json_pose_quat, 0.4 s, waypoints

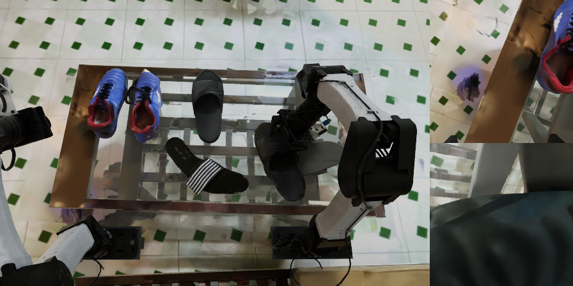R 254 -193 67, -31 40 -86, -93 -30 20, 62. L 242 389 218, 41 15 -90, 34 -94 0, 67. Camera -7 -10 850, 32 -1 -95, 0 -100 1
{"right": {"position": [0.254, -0.193, 0.067], "rotation": [0.067, -0.766, 0.586, 0.256], "gripper": 0.062}, "left": {"position": [0.242, 0.389, 0.218], "rotation": [0.041, -0.960, -0.168, -0.221], "gripper": 0.067}}

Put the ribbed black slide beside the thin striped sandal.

{"right": {"position": [0.253, -0.194, 0.106], "gripper": 0.021}, "left": {"gripper": 0.068}}
